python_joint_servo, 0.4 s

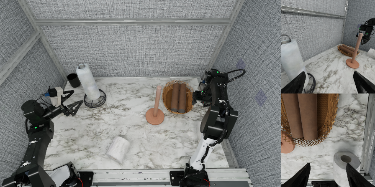R joints -18 113 109 -84 -5 -8, 368 -404 160, 5 7 -100, -16 -98 -8, 69. L joints 24 61 39 21 69 0, 318 273 308, 70 -71 -1, -71 -70 2, 90. Camera -120 -50 882, 62 0 -78, -1 -100 0
right.servo_j([-0.312, 1.972, 1.909, -1.474, -0.093, -0.141])
right.gripper.move(0.069)
left.servo_j([0.421, 1.072, 0.685, 0.366, 1.207, 0.007])
left.gripper.move(0.090)

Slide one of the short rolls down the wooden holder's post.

right.servo_j([-0.371, 1.813, 1.719, -1.503, -0.026, -0.262])
left.gripper.move(0.091)
